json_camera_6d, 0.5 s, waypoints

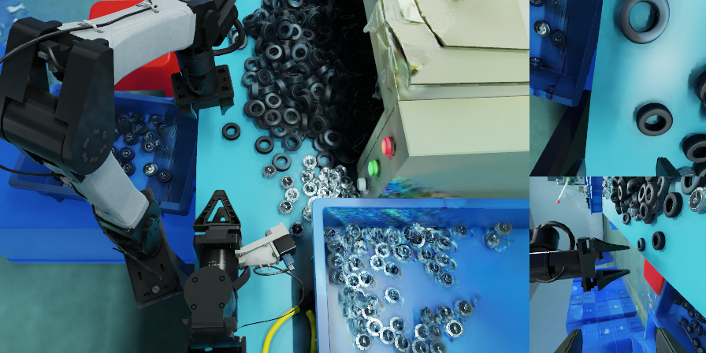R -69 47 644, -2 -83 56, 0 56 83, 53. L -108 -125 774, 1 40 91, 98 -19 8, 50. Camera 744, 0 -38 -92
{"right": {"position": [-0.069, 0.047, 0.644], "rotation": [1.000, -0.020, 0.013, 0.000, 0.560, 0.828], "gripper": 0.053}, "left": {"position": [-0.108, -0.125, 0.774], "rotation": [-0.207, -0.894, 0.397, 0.978, -0.192, 0.077], "gripper": 0.050}}

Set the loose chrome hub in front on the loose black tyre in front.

{"right": {"position": [-0.069, 0.047, 0.644], "rotation": [1.000, -0.020, 0.013, 0.000, 0.560, 0.828], "gripper": 0.052}, "left": {"position": [0.006, -0.045, 0.739], "rotation": [-0.271, -0.884, 0.381, 0.962, -0.249, 0.109], "gripper": 0.042}}
